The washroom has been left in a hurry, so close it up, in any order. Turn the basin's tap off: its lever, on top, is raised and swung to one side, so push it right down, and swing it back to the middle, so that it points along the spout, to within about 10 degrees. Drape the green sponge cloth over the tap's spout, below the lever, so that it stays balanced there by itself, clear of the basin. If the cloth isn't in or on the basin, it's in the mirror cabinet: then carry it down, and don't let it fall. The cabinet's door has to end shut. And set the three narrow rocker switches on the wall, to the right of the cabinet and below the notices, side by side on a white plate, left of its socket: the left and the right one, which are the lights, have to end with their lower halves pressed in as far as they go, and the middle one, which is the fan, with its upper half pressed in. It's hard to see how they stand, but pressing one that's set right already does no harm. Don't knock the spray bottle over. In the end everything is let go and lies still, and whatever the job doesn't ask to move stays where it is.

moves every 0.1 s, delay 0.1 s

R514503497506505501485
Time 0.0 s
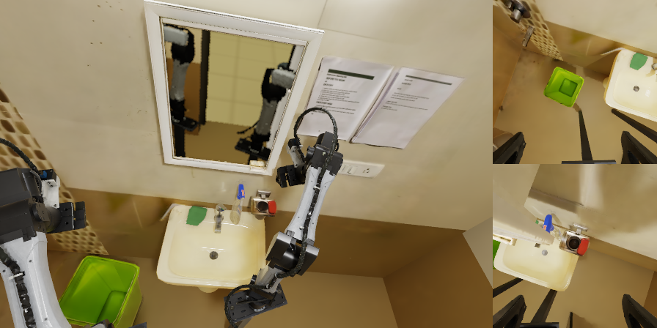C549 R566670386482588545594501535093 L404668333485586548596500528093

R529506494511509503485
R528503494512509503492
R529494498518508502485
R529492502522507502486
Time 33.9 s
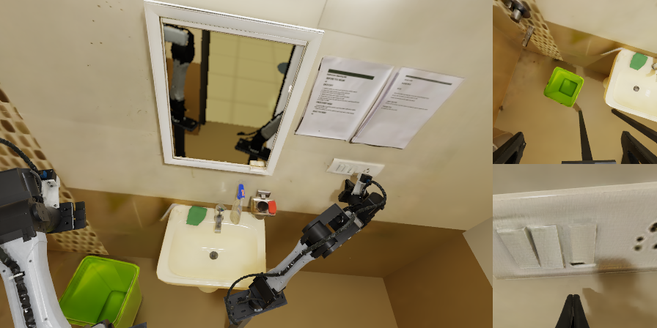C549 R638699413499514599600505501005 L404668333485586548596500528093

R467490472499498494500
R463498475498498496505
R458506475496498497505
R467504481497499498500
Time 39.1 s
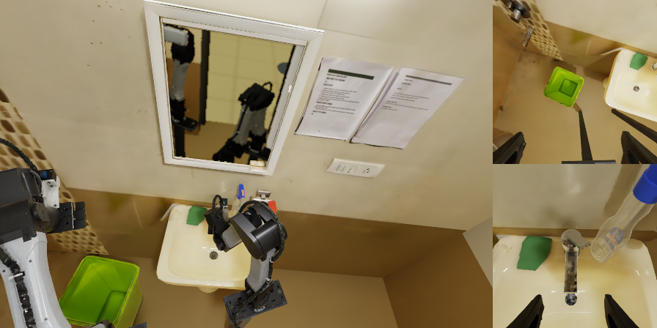C549 R513753386497568573600500505059 L404668333485586548596500528093

R500503501500502500500
hold
R502499500
R503499500
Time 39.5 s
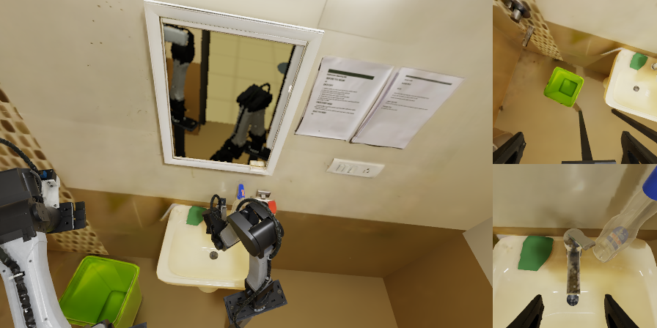C549 R512754387497568573600500504059 L404668333485586548596500528093

R503499499
R503499499
R503499500
R503499499
R503499499
R502499499
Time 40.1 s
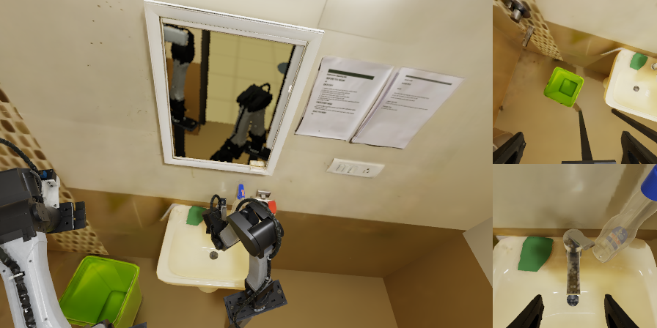C549 R512754387498568573600500503059 L404668333485586548596500528093

R502500499
R502500499
hold
hold
hold
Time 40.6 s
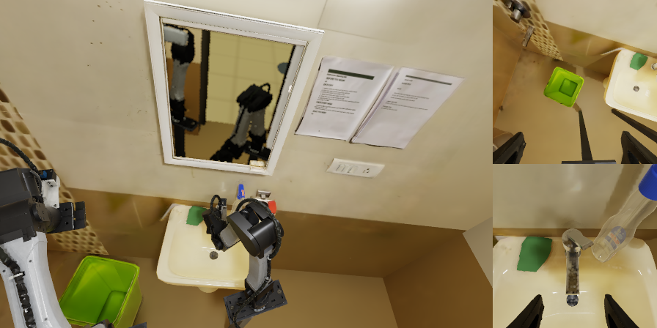C549 R513754387498568573600499503059 L404668333485586548596500528093

hold
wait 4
R502504514
R504510528
R505515537
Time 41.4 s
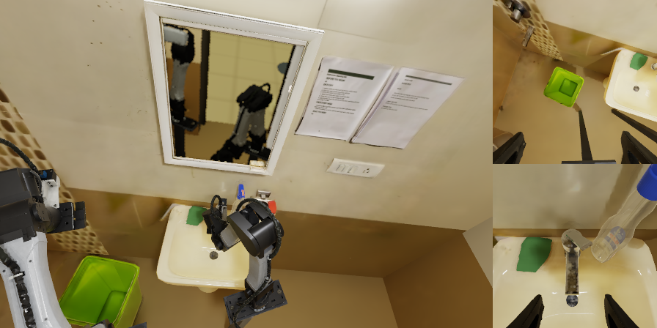C549 R514754388499568574600499502059 L404668333485586548596500528093

R502517538
R496512527499496501500
R494510523499495502500
R494511520499496501500
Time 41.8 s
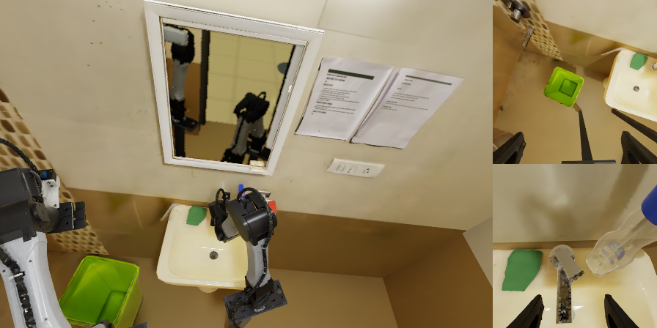C549 R517758398501568574600499499059 L404668333485586548596500528093

R496512516499496501500
R497513514499497501500
R497511512499497501500
R497510513499497501500
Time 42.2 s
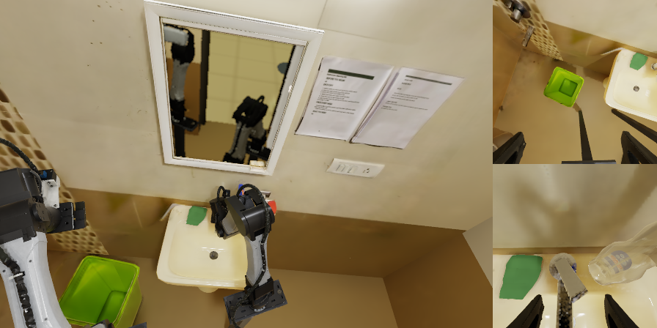C549 R517760402500568574600500500059 L404668333485586548596500528093

R496508510499497501500
R496509509499497501500
R497510509498497500500
R498511510
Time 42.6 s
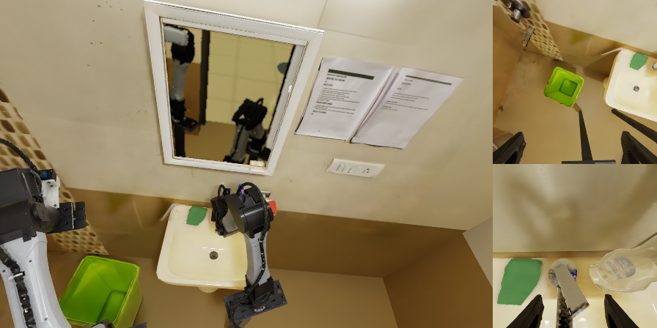C549 R517761404499567574600500501059 L404668333485586548596500528093

R498511511
R498511507
R497510504
R497508502
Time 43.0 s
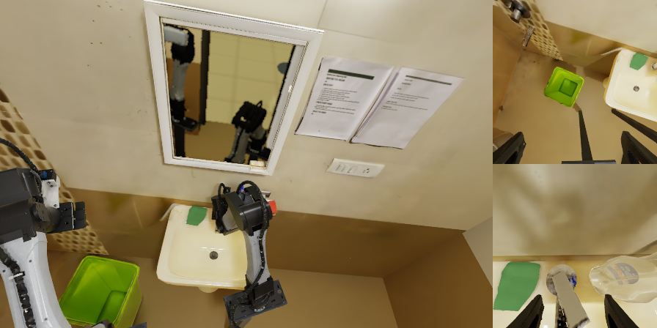C549 R517762407500567574600499501059 L404668333485586548596500528093

R497507503
R497507503
R497507503
R498506502
R498504501
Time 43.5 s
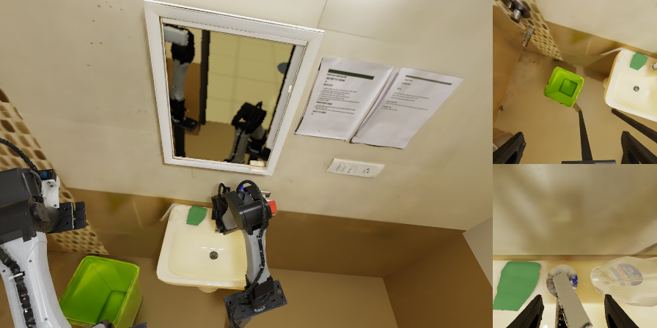C549 R517763407499568573600500502059 L404668333485586548596500528093

R499502500
hold
hold
hold
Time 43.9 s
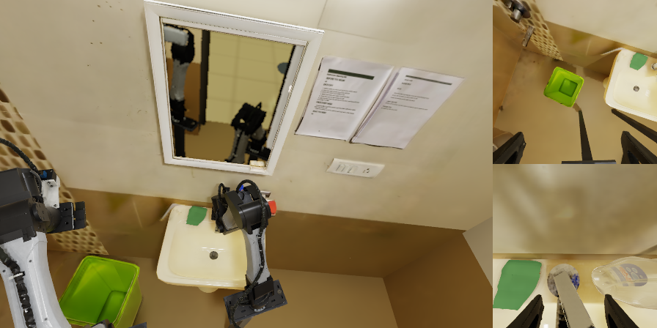C549 R516764407497569573600500503060 L404668333485586548596500528093

hold
R495500499500501500487
R491500498500501500487
R490500498500501500493
R490501495500501500492
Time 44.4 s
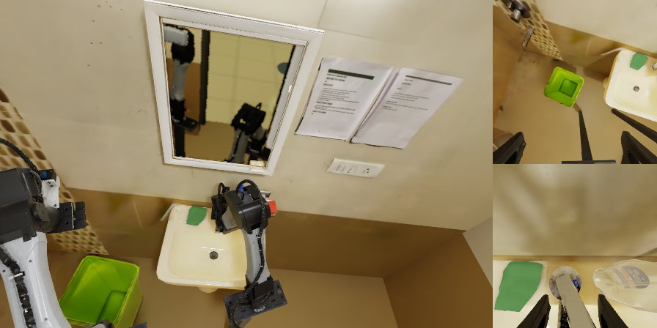C549 R515764408497568573600501504047 L404668333485586548596500528093

R491502493499501499492
R489503493499501500495
R484502492498499500492
R482502491498498501492
